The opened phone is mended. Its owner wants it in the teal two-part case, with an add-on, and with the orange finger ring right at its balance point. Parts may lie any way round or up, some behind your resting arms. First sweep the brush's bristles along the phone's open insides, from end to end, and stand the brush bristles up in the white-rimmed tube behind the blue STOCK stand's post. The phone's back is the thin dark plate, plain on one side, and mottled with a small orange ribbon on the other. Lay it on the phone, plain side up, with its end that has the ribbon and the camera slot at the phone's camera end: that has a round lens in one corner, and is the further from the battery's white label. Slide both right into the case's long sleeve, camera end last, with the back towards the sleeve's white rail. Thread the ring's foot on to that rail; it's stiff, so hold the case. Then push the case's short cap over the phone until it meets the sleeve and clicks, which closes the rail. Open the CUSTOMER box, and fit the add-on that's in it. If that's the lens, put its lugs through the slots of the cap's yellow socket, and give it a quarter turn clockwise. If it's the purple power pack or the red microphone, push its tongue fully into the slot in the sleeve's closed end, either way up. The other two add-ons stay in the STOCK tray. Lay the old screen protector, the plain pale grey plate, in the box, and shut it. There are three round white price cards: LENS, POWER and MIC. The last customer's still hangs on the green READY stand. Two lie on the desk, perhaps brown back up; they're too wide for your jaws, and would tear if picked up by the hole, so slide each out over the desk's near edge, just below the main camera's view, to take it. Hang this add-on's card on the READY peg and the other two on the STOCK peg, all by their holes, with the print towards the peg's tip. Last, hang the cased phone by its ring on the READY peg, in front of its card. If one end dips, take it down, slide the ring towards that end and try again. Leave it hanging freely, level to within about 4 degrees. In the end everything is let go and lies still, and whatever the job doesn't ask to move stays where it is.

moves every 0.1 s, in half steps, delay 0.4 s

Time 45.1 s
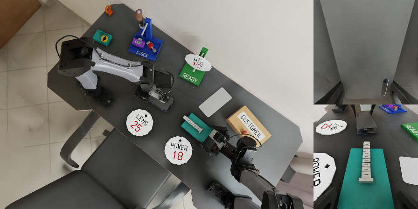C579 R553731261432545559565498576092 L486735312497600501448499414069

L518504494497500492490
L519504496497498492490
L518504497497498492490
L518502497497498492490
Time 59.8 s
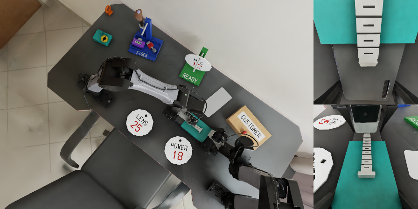C579 R553737261432545558565500576082 L522738288502600497435499424076

L546498471496498485490
L539492475495498484490
L545488473493500480490
L542488473493500480490
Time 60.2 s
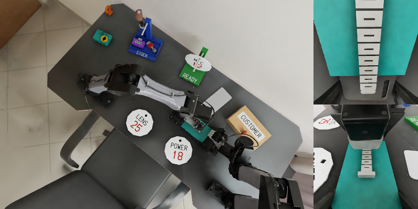C579 R553737261432545558565500576082 L528738283502600497435499424076

L544490475493500480490
L544490475493500480490
L542490473493500480490
L544488475493500480490
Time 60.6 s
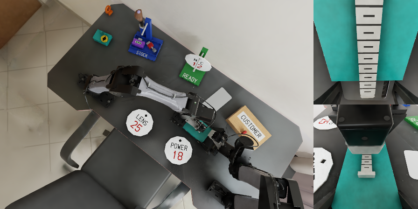C579 R553737261432545558565500576082 L529738282501600497435499424076

L544488475493500480490
L541490474493500480490
L542490476493500480490
L525498494497500490490
L510506510502498496490
L501510514503498500490
L494512519505500504490
L497506510504500502517
L502502499500500500517
L500502500500500500513
L495508504
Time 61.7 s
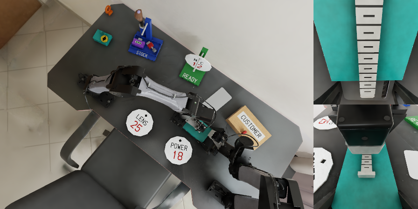C579 R553737261432545558565500576082 L529738282501600497435498424076

L489512508504500505500
L489512508504500505500
L487468510
L486424511504500502500
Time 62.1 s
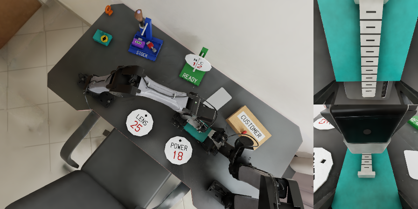C579 R553737261432545558565500576082 L531737281503600495435499424091

L490402513504500499500
L480398517506498501500
L478420524506494495500
L479440528506490491500
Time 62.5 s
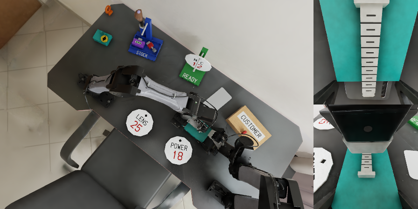C579 R553737261432545558565500576082 L532735281504600495435499424091

L469454538508484487500
L461466547508480484500
L451468565510472477500
L448460577509466468500
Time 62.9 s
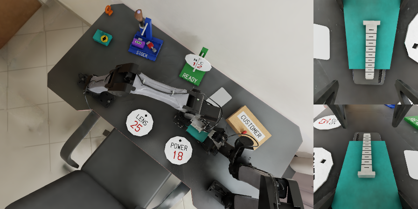C579 R553737261432545558565500576082 L534725280509599494436500423091

L433454598509460463500
L427452615510454460500
L423458633510450460500
L421464637509450463500
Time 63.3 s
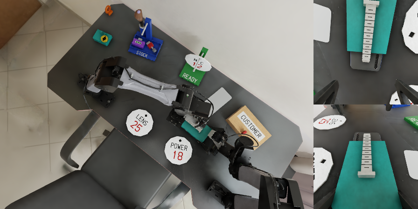C579 R553737261432545558565500576082 L523721285513599496444504417091

L419474639512456466500
L416478638512460469500
L417484633508464471500
L417488625504468472500
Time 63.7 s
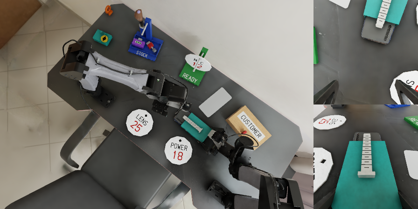C579 R553737261432545558565500576082 L510715298526596499461510408091

L420490623507472472500
L420494620507476472500
L425494617510480473500
L430496616512484473500
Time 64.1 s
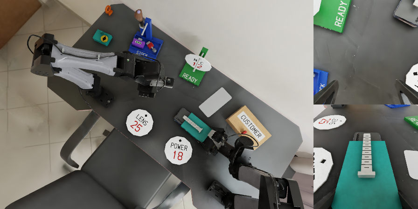C579 R553737261432545558565500576082 L494711321541591509488514402091

L434496612514488475496
L440496610516490475500
L440502613516492478492
L440506616516492478495
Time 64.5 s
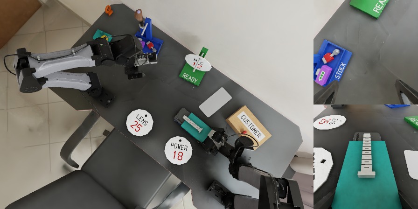C579 R553737261432545558565500576082 L480708342550585519512516402091

L439498629520492477492
L441488637525490476495
L440484640525488476492
L438476644529486476494
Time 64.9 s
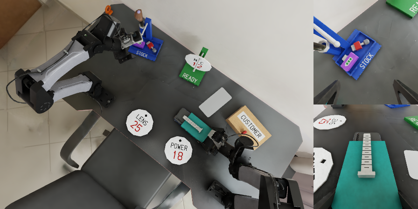C579 R553737261432545558565500576082 L470707360554579530528517406084

L439468651531482474491
L438474650528478474494
L439478649526474475491
L438478650525472474494
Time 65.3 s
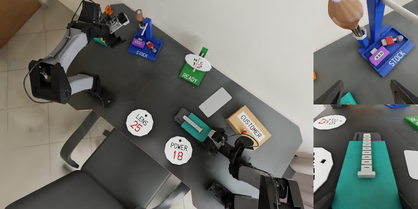C579 R553737261432545558565500576082 L455710384556572541546514412073

L441482647522468473491
L441484645520464470493
L447492625517462472491
L447496613515460476495
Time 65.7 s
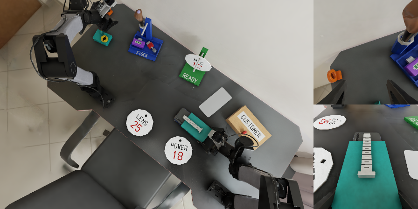C579 R553737261432545558565500576082 L446711403557564551558513420063

L460514573510468483500
L469530541504476489500
L474542515502484496500
L476550501497488500500
